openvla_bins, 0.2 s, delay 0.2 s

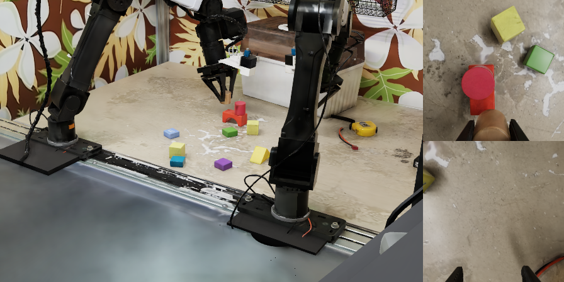R 242 -87 1482, -21 76 62, 80 -23 55, 53. L 35 -119 1569, 24 95 18, -59 29 -75, 29. Camera 592, 0 -92 -40

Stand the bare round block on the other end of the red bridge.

128 128 128 128 128 128 144 128 128 128 128 128 127 47
